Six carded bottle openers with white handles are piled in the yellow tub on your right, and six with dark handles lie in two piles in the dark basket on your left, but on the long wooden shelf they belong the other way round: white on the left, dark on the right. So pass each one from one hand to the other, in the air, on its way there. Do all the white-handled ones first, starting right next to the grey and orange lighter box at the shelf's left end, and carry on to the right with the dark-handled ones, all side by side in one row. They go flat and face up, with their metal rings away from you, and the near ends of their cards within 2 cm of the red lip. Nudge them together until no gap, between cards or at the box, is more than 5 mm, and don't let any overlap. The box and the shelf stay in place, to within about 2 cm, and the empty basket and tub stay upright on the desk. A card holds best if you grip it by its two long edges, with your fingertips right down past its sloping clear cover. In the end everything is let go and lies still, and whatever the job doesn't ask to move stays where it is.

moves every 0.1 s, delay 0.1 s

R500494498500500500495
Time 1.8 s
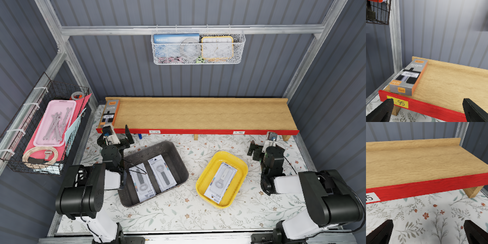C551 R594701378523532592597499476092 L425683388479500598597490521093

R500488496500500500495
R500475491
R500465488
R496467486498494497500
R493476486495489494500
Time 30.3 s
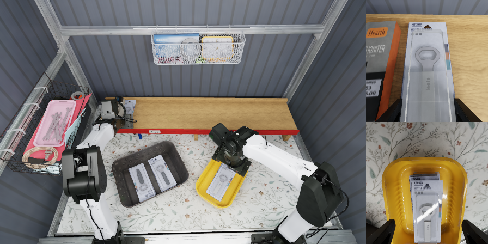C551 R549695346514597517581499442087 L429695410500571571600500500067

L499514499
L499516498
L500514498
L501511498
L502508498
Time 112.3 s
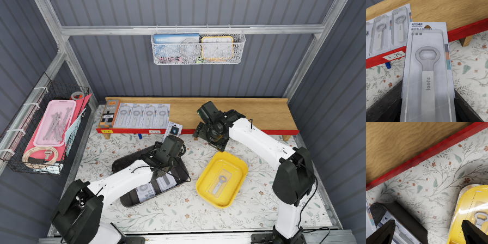C551 R527689373489594533586526456087 L483692368500567574595523479068

R521511500496502494500 L506490532501498493490
R522512498496502494500 L509489533500498492490
R525516494496502493500 L514488542500497491490
R528516492495503492500 L514488545500495490490
R526512491497503493500 L520491542499495490490
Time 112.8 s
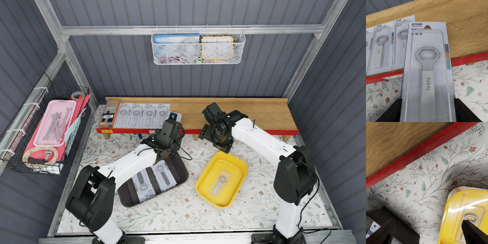C551 R534694372494596528585519452087 L484689383501568574597517484068

R523508491498503494500 L523493539498494490490
R519507491498503494500 L521495532498495491490
R518508489498504494500 L520497532498494492490
R520511485498505493500 L519500533497494492490
R517509487498504494500 L514501525498495493490
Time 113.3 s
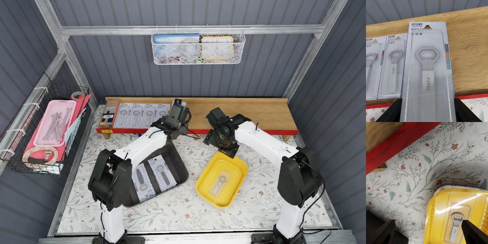C551 R541698367501597524585512448087 L492687398502569573599508489068

R516508485499505494500 L510507521498496494490
R515508483499505494500 L507512517498496495490
R517512476497506493500 L505515517499497495490
R515511476497506493500 L502518513500497495490
R511509478498504494500 L499516507500498496490
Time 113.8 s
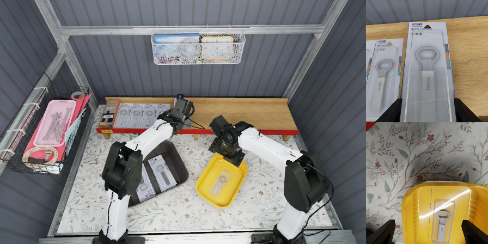C551 R547702359507598519582505443087 L495691406501571570600505494068

R508505485499503495500 L501510506502498496490
R507504488500502496500 L502511504502499496490
R506504490500502496500 L502512504501499497490
R507505488499502496500 L501513503501499497490
R505504490499501496500 L500511504502499497490
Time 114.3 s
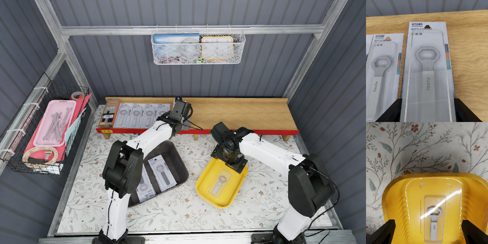C551 R549705353511598517580502440087 L494694407501571570600503495068

R505503493500501496500 L501510504502499497490
R504502493500501496500 L501510504502500497490
R504503493500501496500 L502508504502500497490
R505503493500501496500 L501510504502500497490
R505502494500500497500 L501508503
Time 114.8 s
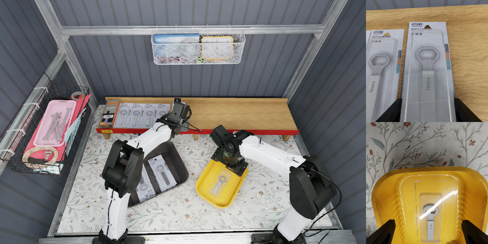C551 R550706351512598516579501438087 L493698407501571570600503495068

R504501496500500497500 L502506504502500498490
R503500498 L503503504
R502500499 L504502504
R502501499 L504503503
R502500499 L504503503
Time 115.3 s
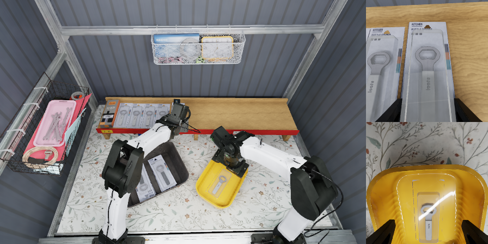C551 R550706350512598516579500438087 L492699407502571570600502496068

R502501499 L503503502
R502501499 L502504501
R502501499 L502503500
R502501499
R501501498
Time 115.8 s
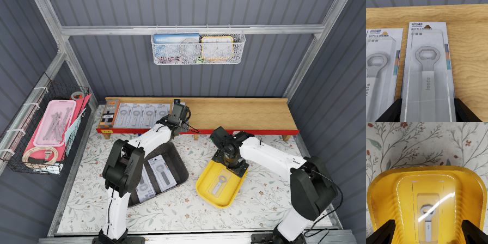C551 R550706350514597517579500438087 L493699408502570571600501495068

hold
hold
hold
hold
hold
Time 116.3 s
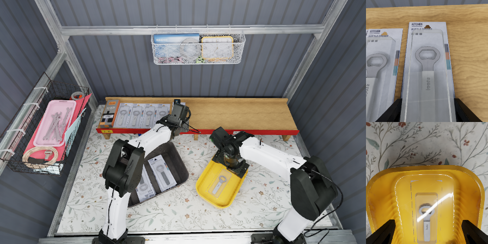C551 R551706350515598517579499438087 L493699408502570571600501495068

R500504502 L500500499499500500514
R501507504 L500500499499500500508
R502516506 L501497502500500503506
R504525509 L501494504500500506500
R505533510 L502492512500500510500
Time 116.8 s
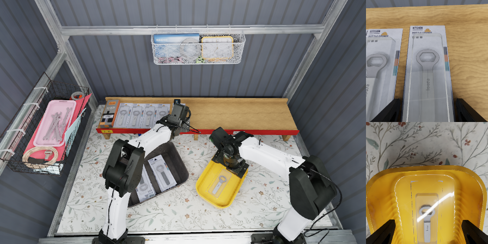C551 R551707350515598516579498438087 L493699408502570571600501496076

R506537511 L502491518500500515500
R505533512 L503491523500500517500
R503528512 L502494523499500517500
R501518510503499502500 L499498513498500514500
R501516509502499502500 L496501508498500511500
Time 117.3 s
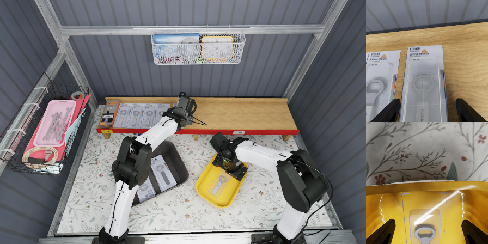C551 R553719351516598515578496438087 L496697418494568573599512496076

R502517508 L495501507497500509500
R503518507 L493499508499500507500
R504518505 L489497506499500506500
R503512504 L485498500499500505500
R503508504 L483497500499500504500
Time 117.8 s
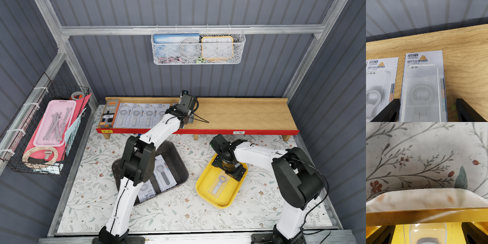C551 R553723353516597516579498438087 L496698421491568572598518495076

R503506503 L483498500499500504500
R503506502 L480498499498500504500
R503506501 L479498497498500504500
R504506501 L481498496497500504500
R503505500 L480498495497499504500
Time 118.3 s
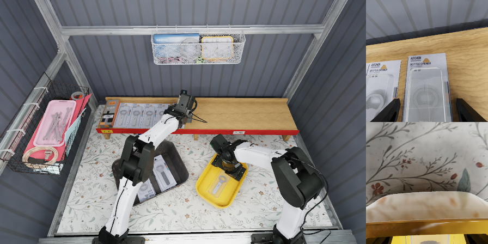C551 R553724354515597517579499438087 L495698423492567574598518495076

R502504500 L480498495497499505500
R502504500 L482498494497499504500
R502504499 L483498494496499505500
R502504498 L483498494496499505500
R502504498 L483498494496499505500
